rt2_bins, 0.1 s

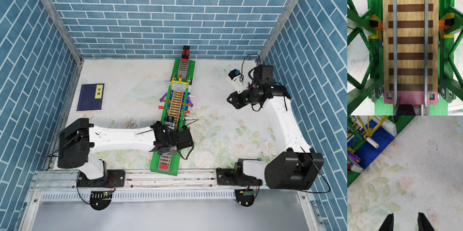R 301 -266 211, 50 29 -82, 50 -87 -1, 30. L 130 21 107, 40 -4 -92, -19 -98 -4, 0. Camera -171 13 890, 49 -3 -87, -1 -100 2

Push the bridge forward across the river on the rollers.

0 128 128 128 128 128 128 170 128 128 128 128 127 128 255
